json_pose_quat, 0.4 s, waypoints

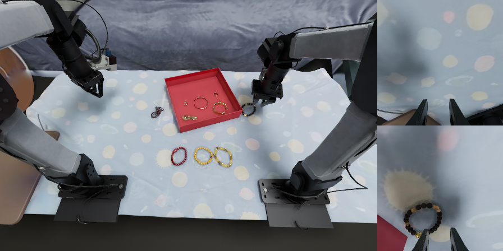R 317 -253 40, -1 -1 -100, -20 -98 1, 29. L 290 338 120, -3 0 -100, -57 -82 1, 30. Camera -80 9 548, 50 1 -87, 2 -100 0
{"right": {"position": [0.317, -0.253, 0.040], "rotation": [0.003, 0.995, -0.102, -0.005], "gripper": 0.029}, "left": {"position": [0.290, 0.338, 0.120], "rotation": [0.003, 0.955, -0.296, -0.014], "gripper": 0.030}}

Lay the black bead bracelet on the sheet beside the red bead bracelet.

{"right": {"position": [0.315, -0.254, 0.022], "rotation": [0.004, 0.995, -0.099, -0.008], "gripper": 0.026}}
